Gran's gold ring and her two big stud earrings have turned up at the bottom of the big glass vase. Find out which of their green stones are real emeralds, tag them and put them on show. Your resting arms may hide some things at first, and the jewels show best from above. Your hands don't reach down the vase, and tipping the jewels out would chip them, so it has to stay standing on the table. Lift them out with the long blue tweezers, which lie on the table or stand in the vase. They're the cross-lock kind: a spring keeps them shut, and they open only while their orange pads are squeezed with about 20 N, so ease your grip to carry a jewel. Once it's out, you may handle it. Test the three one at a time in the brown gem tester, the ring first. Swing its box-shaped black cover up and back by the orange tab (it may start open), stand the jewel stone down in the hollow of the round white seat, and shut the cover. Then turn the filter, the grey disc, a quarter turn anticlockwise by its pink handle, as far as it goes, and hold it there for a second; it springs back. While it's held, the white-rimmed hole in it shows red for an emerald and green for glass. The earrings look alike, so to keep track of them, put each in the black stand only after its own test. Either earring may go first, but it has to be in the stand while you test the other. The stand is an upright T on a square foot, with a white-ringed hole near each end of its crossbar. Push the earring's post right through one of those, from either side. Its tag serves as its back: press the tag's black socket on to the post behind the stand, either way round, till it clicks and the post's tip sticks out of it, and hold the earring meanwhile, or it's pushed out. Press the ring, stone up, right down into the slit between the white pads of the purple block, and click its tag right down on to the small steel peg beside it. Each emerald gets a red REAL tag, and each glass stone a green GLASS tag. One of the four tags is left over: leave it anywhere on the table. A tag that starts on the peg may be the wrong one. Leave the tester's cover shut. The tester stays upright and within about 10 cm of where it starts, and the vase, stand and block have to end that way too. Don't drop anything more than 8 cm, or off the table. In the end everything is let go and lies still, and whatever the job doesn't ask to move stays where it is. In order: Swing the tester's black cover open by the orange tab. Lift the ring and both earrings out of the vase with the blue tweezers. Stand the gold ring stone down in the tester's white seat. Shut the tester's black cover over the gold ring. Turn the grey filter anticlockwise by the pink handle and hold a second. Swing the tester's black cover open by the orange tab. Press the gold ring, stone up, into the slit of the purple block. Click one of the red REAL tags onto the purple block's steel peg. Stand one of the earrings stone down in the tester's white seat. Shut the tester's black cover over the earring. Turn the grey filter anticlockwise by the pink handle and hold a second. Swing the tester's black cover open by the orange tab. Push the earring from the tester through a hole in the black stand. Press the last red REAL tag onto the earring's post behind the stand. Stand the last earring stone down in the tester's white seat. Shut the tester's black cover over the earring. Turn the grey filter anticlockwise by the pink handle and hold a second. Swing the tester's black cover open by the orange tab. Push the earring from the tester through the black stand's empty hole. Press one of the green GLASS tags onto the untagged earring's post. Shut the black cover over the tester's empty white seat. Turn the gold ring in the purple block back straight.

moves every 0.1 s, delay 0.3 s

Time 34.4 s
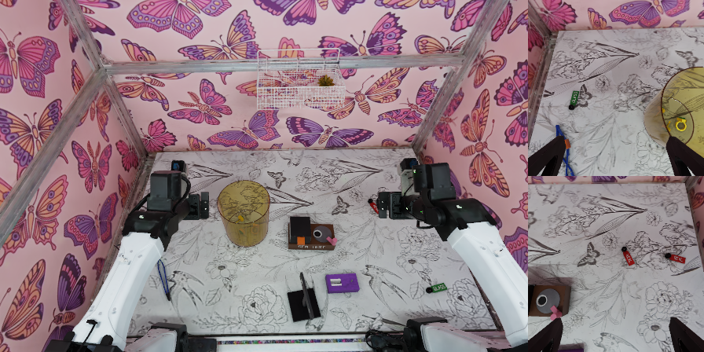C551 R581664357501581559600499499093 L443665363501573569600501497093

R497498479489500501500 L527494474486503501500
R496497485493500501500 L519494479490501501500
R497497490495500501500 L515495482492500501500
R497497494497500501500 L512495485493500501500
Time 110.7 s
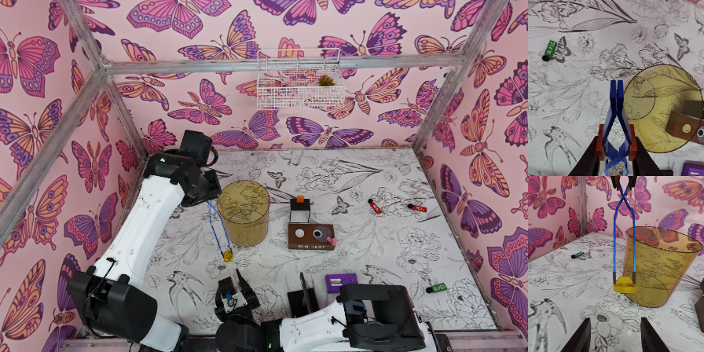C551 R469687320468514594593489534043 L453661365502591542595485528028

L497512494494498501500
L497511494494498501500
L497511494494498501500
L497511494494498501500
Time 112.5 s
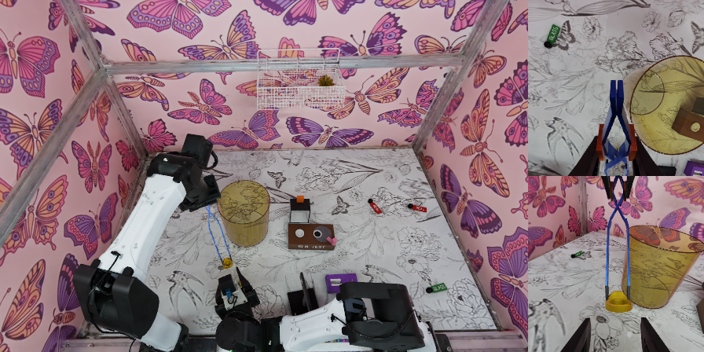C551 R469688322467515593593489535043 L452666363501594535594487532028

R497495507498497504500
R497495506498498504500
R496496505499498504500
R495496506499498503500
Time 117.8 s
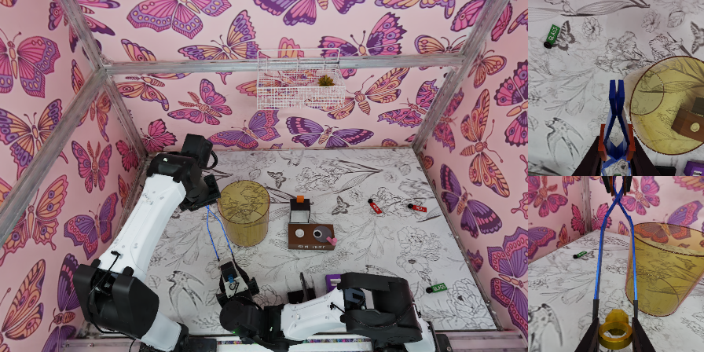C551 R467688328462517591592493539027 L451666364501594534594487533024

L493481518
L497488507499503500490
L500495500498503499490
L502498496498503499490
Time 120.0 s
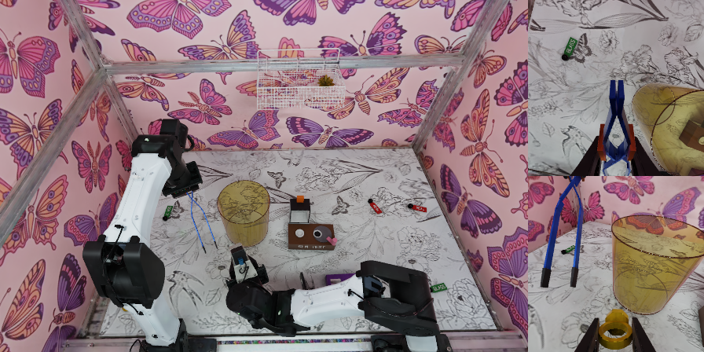C551 R475688335465528589592495538027 L438667373500596526593490536026

R530517508485498494500 L481529500492502498500
R530517508484498494500 L480531499491502498500
R535517512483498493500 L473535499490502498500
R529513508486498495500 L478529498491501498500
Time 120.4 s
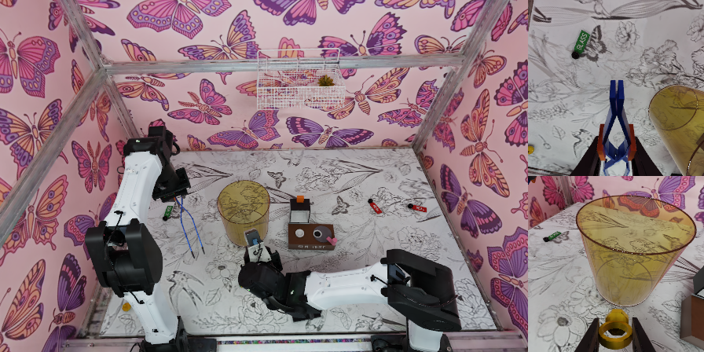C551 R484690341467542585592496538027 L428677374502599517593492537027

R529514506486498494500 L479528499492502498500
R530516505485497494500 L479526500492502498500
R535517509483498493500 L474529501491502498500
R530513507486498494500 L477524500492501498500
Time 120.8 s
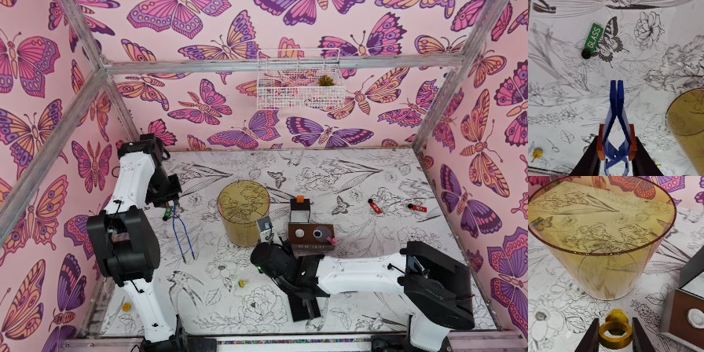C551 R492692347470554579593497538027 L420686374504600507592494538027

R528513505485497494500 L478525498491501498500
R528513504485496493500 L478524497491502498500
R531511508483496493500 L473528497489501498500
R524504507488497495500 L478524493490501499500
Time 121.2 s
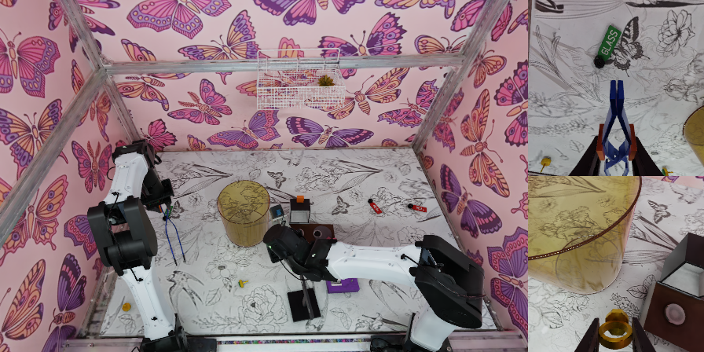C551 R502695353473565571593499536027 L412695375505600500592495538027

R522502506487496496500 L479526491489501499500
R522503505487495496500 L480525491489501498500
R523504506486495496500 L478526494489501498500
R520503505489496496500 L482522491489500499500
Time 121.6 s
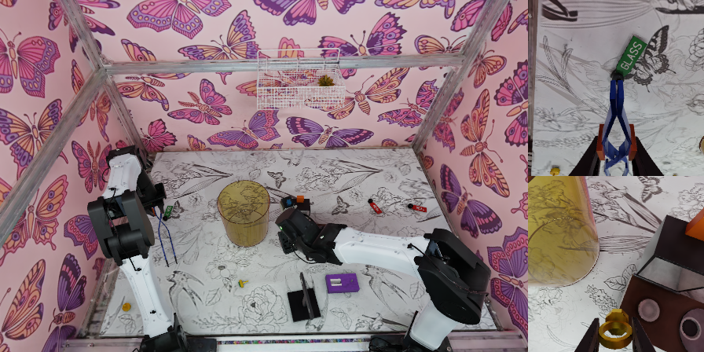C551 R511699358478576561593498536027 L404703377507599493592496538027

R513505499491495496500 L488520488489501499500
R508507495492495497500 L495516488491501499500
R508508496492496497500 L496516490492501499500
R509507498493497497500 L496516489492501499500
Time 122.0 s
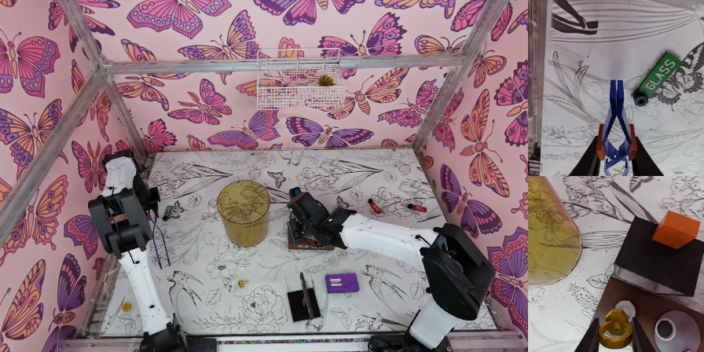C551 R518699362480582553593500536027 L397711377509599487592497539027

R506507498495498497500 L497513490493500499500
R503508496496497497500 L498510490494500499500
R501508495496498498500 L499509490494500499500
R501507495497498498500 L500510491495500499500
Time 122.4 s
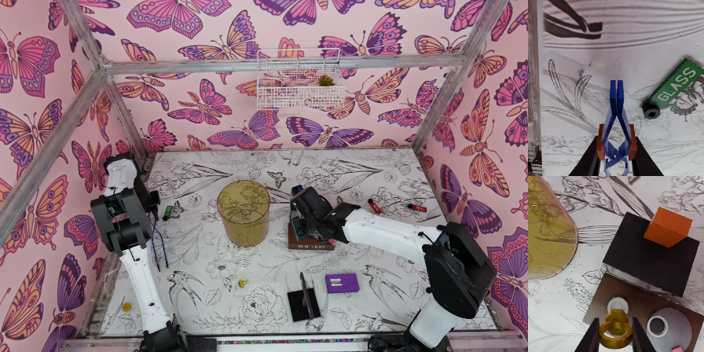C551 R520698363480585548593501538027 L396717377509598482593498538027

R501506496497498498500 L500512491495500499500
R501506497497498498500 L500510491495500499500
R501505497498499499500 L500510491495500500500
R501503498 L501510490495499500500
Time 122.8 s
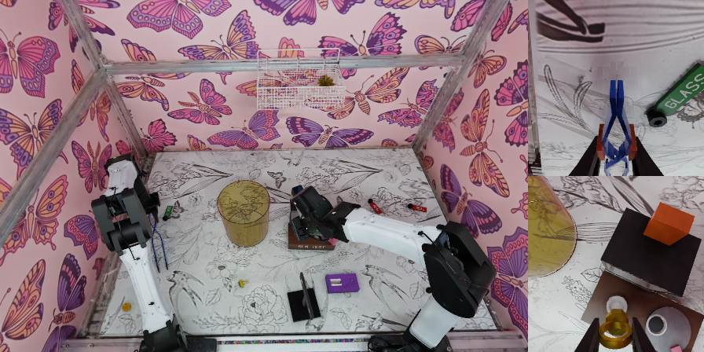C551 R520699362480586547592501538027 L395718377510598481593498537027

R501502499 L501509490495499500500
L501509490495499500500
L501509490495499500500
L501509490495499500500
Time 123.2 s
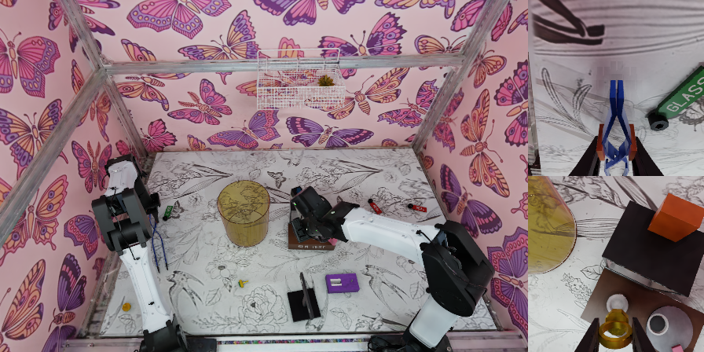C551 R520700362480587545592500539027 L395719377510598481593498537027

L501509490495499500500
L501508491496499499500
L500506494497499499500
L500503497
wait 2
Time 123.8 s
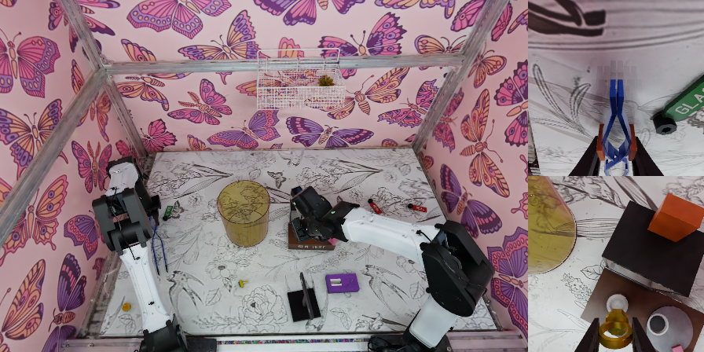C551 R520700362480587545592501539027 L395721375510597478593499537027

hold
hold
hold
L500499500500500500527
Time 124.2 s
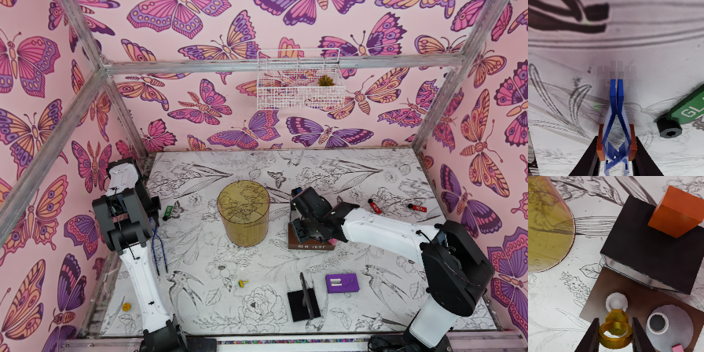C551 R521701361480587545592500539027 L395721375510597478593499538027

L500499500500500500527
L500495500500500500514
L500491500
L500480500502500501500
L500470501505501502500
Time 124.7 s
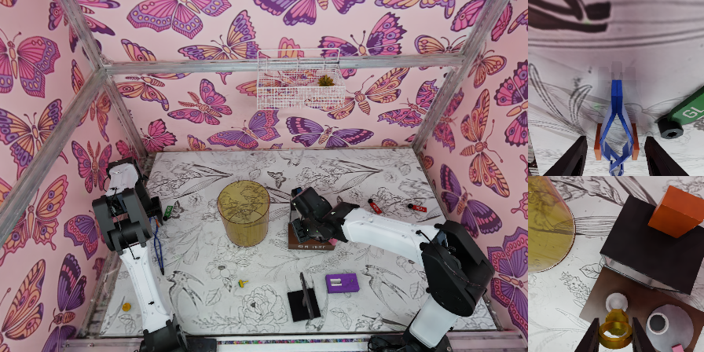C551 R521701362480587545592500539027 L395721375510597477593499538054

L499464502507501503500
L499457503509500504500
L499461503509500504500
L500471502507501503500
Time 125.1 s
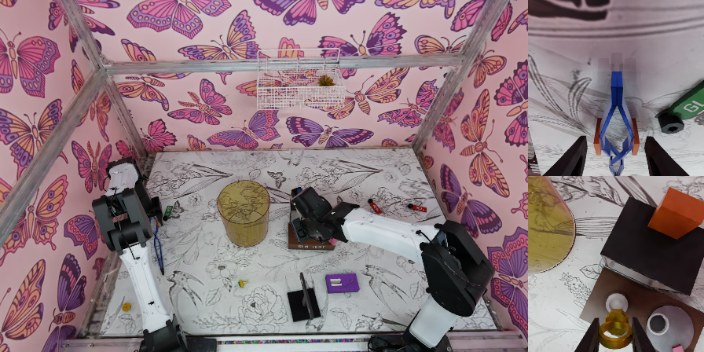C551 R521701362480587545592500539027 L396720374511597477593499538054

L500481501504501502500
L500486501503501501500
L500487502503501501500
L500487502503501501500
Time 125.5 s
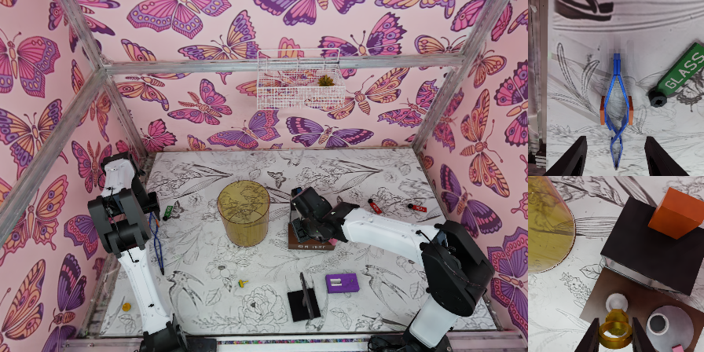C551 R521701362480587545592500539027 L395713375509598481592499538054

L499487502503501501500
L499488502503501501500
L500490502
L500495501
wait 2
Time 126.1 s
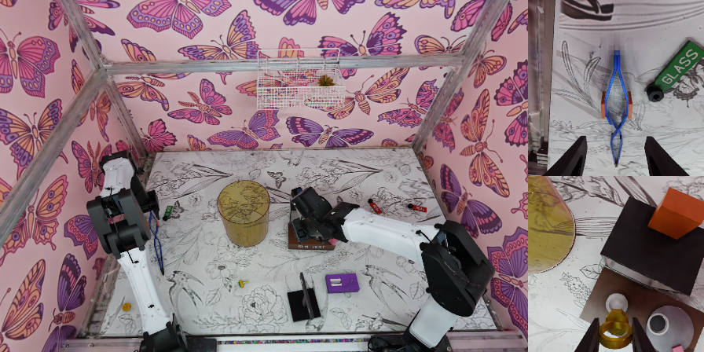C551 R521701362480587545592500539027 L395711375508598483592499538054

L500502500
L500502500
L500502500
L500502500
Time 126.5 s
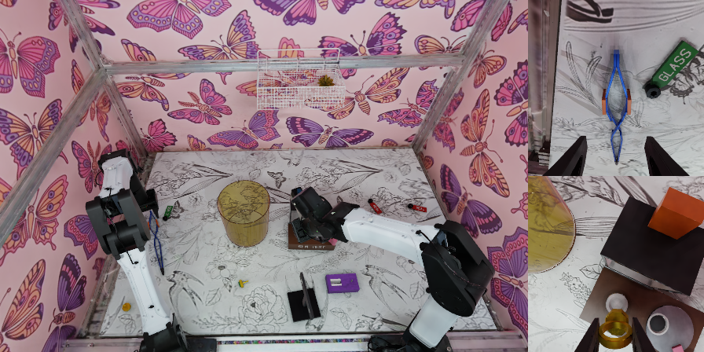C551 R521701362480587545592500539027 L395710375508598484593499537054

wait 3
L500502501
R499501501498500500500
R499504503496499501500
R498507504494499503500
R497510505492499503500
R494510504492498503500
R493506502494498502500
R494506500496498502500
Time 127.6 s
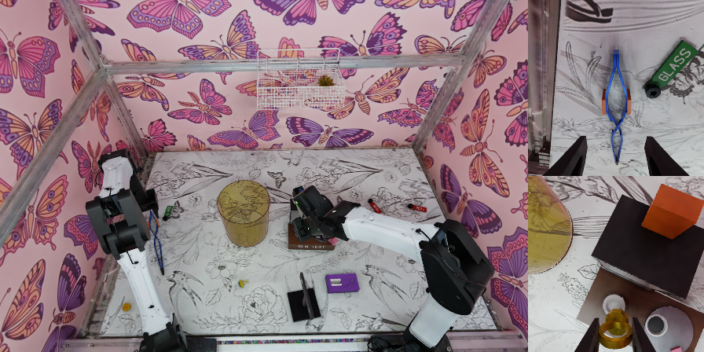C551 R522702363479588542592503538027 L395710375508598484593499537054

R495507500497498501500
R495507500497498501500 L500502500
R496508501497498500500 L500503499
R496507501 L501503499
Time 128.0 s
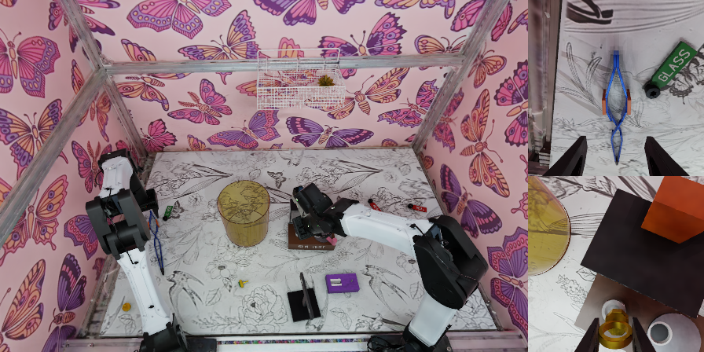C551 R521704363478589539592506538027 L395709375507598484593499537054

R496505501 L501503499
R496503501 L500502499
R496503501
R496503501
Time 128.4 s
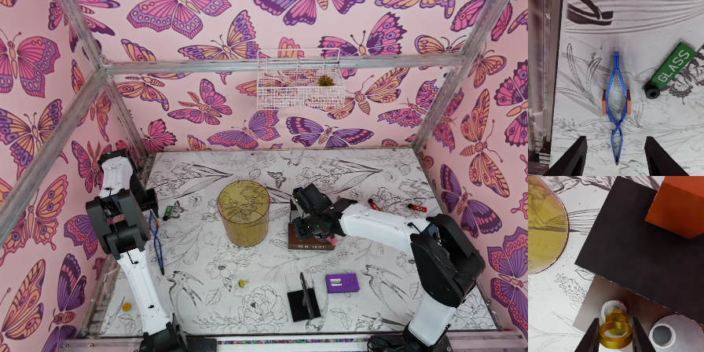C551 R521705363478590538592507538027 L395709375507598484593499537054

R496503501
R496502501
R497500502
R497498502
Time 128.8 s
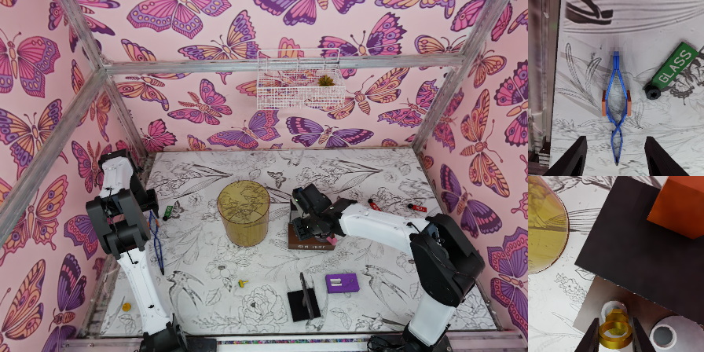C551 R521706363478590537592507539027 L395710375508598484593499537054

R498497502
R499498501
hold
hold
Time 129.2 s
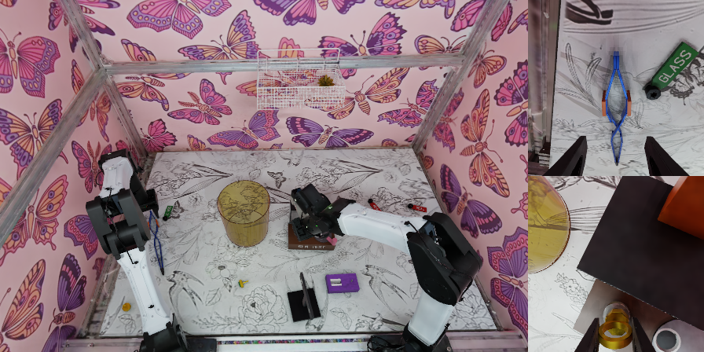C551 R520707363477590536592507540028 L395710375508598484593499537054

hold
R500500500500500500515
R500499500500500500515
R501495498500500500509
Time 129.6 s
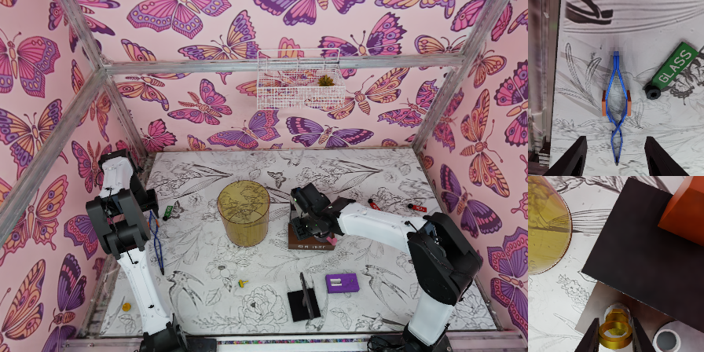C551 R520706364477590537592507540028 L395710375508598484593499537054

R502491497
R505479492
R508467488
R509460486
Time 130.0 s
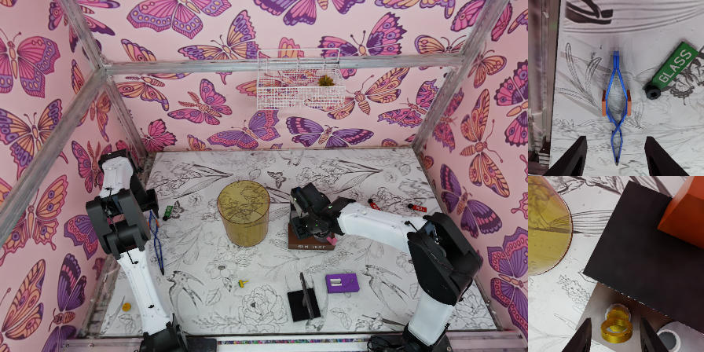C551 R520706364477590537591507540042 L395710375508598484593499537054

R509457487
R507471488
R506486489
R505496490
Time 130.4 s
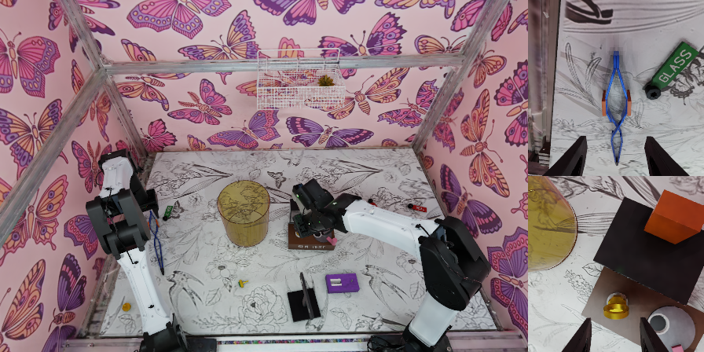C551 R521696362476589538591508540042 L395710375508598484593499537054

R504497492
R503496493
R502495495
R501495497
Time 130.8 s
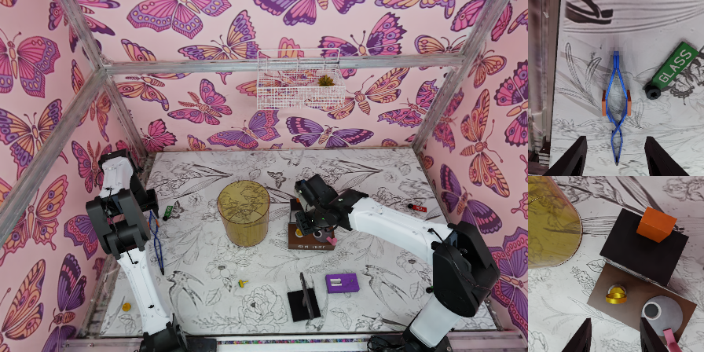C551 R522694361477590537591507540042 L395710375508598484593499537054

R501498498
hold
R500502499
R500502499
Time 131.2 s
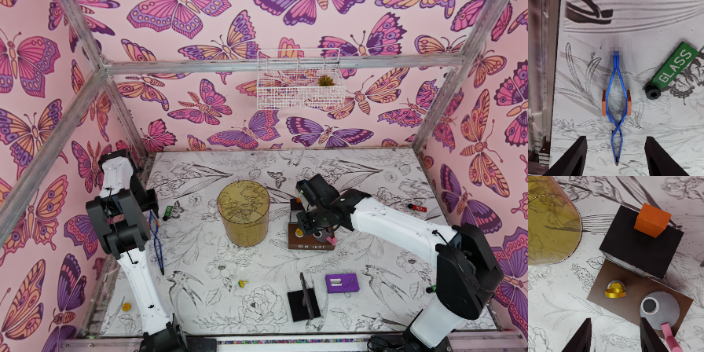C551 R523692360477590537591507540042 L395710375508598484593499537054

R500502499
R500502499
R500502499
R500502499
R500502499
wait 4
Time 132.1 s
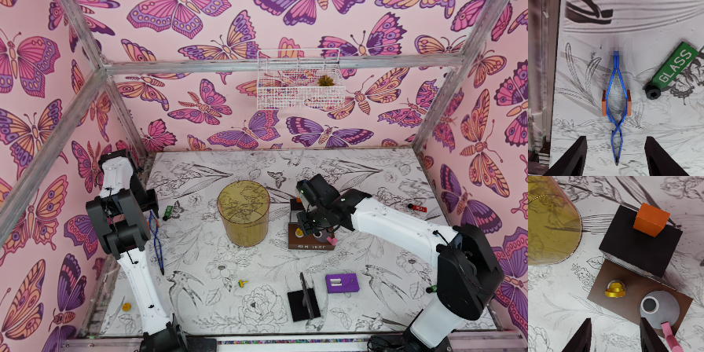C551 R523693360477590537592508539042 L395710375508598484593499537054

R500498502501499501495
R500496504501497501495
R500490509503493502495
R500484514505490503495
R500475521507484505495
R500466528509480507495
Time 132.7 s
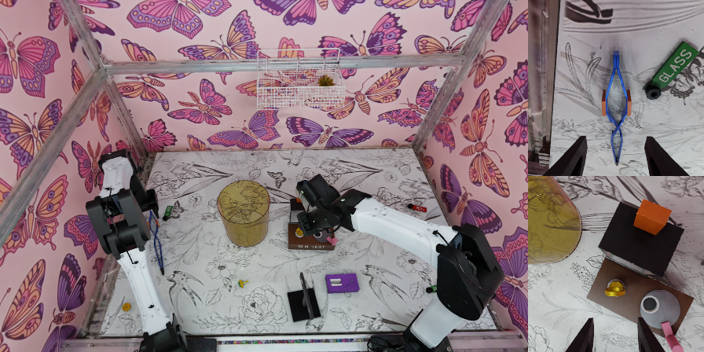C551 R523693360476590536591508541037 L395710375508598484593499537054

R497459532512477508495
R496458531512474508495
R495466528512472507495
R496475527511471507495
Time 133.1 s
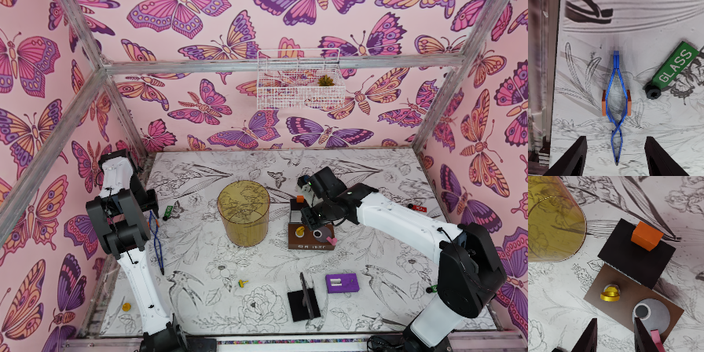C551 R525688366468587536585510552029 L395710375508598484593499537054

R496492526509471506495
R496504526508471506495
R495514526509471506495
R494515528511471508495
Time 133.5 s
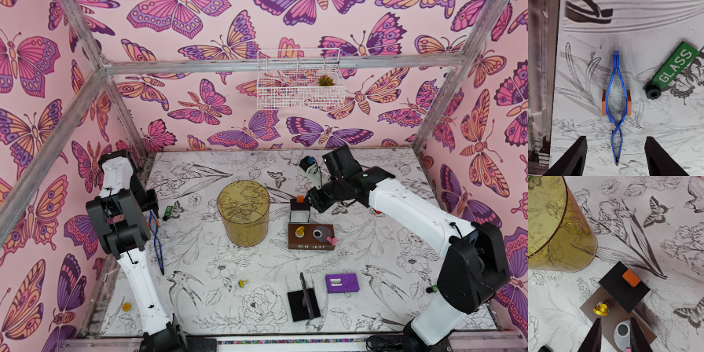C551 R525678374454581537572509569023 L395710375508598484593499537054

R493508522510477507495
R492505522511479507495
R493502520511481507495
R494503521510482507495
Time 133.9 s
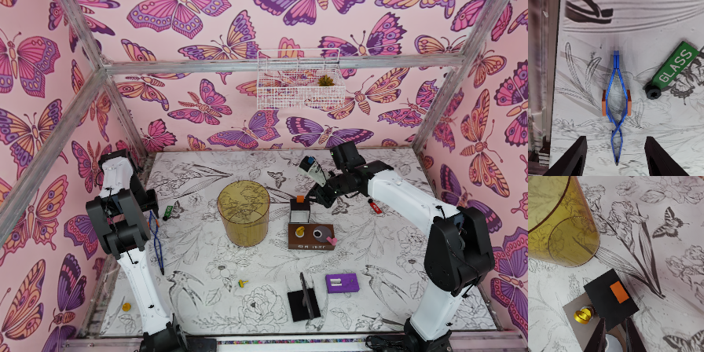C551 R526685380444578527554510584016 L395710375508598484593499537054

R497504518508486506495
R497504515507488506495
R497503513506489505495
R497502514506490505500
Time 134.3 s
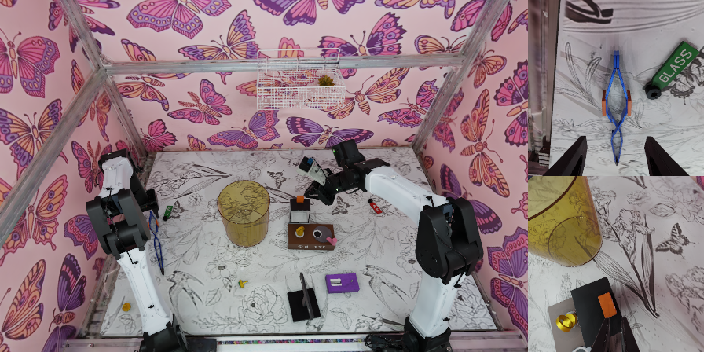C551 R525688384437574523540506591008 L395710375508598484593499537054

R498503515505491505500
R499503512504492504500
R499504512504492504500
R499504511503492504500
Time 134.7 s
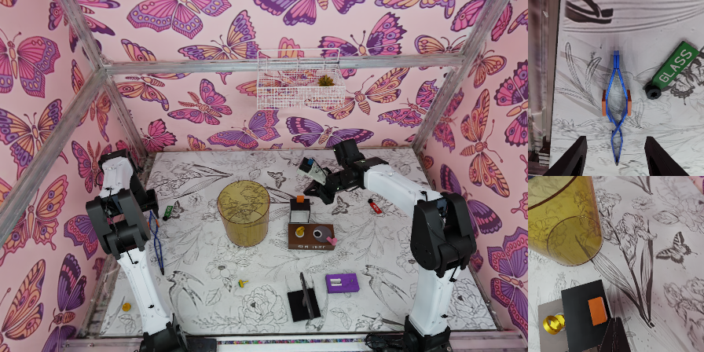C551 R525690387433572520532504595000 L395710375508598484593499537054

R499504508502494504500
R500503506501496503500
R500502504501497503500
R501501504500497503500
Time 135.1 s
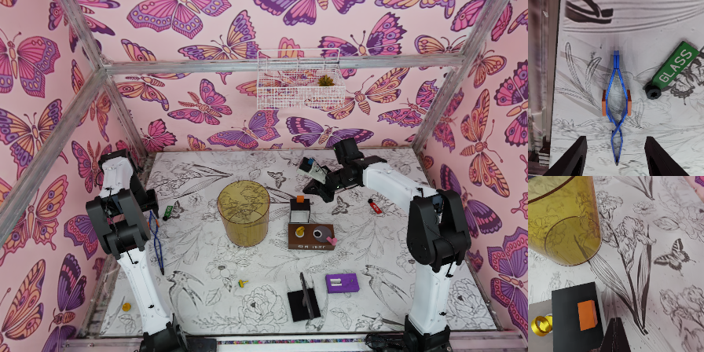C551 R524691389431570518527501596000 L395710375508598484593499537054

R501502504500497503500
R501502504500498502500
R501502503
hold
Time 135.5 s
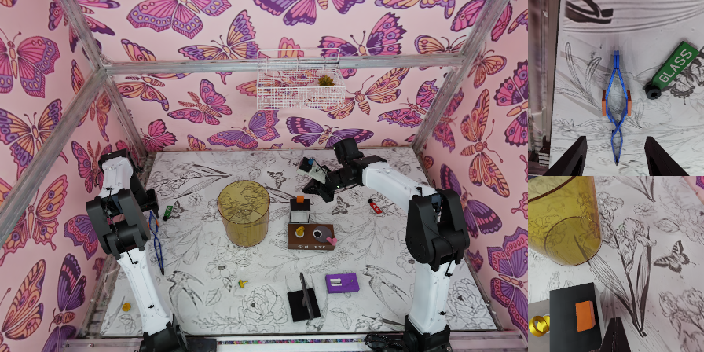C551 R524691389430569518525501597000 L395710375508598484593499537054

hold
hold
hold
hold
